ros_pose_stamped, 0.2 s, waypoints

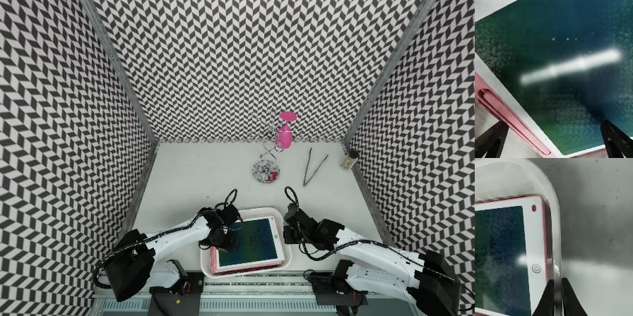R 164 -123 74, 31 27 -91, 10 -96 -25, 8. L 123 141 52, -6 -7 -100, -26 -96 9, 92. Camera -108 69 910, 63 1 -78, 0 -100 -1
right_pose: {position: {x: 0.1640, y: -0.1232, z: 0.0737}, orientation: {x: -0.977, y: -0.032, z: -0.164, w: 0.132}}
right_gripper: {position: 0.0076}
left_pose: {position: {x: 0.1235, y: 0.1406, z: 0.0519}, orientation: {x: 0.990, y: -0.133, z: -0.026, w: 0.041}}
left_gripper: {position: 0.0916}

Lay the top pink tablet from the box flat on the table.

right_pose: {position: {x: 0.1666, y: -0.1383, z: 0.0649}, orientation: {x: -0.981, y: -0.001, z: -0.164, w: 0.100}}
right_gripper: {position: 0.0000}
left_pose: {position: {x: 0.1227, y: 0.1247, z: 0.0588}, orientation: {x: 0.986, y: -0.150, z: -0.017, w: 0.078}}
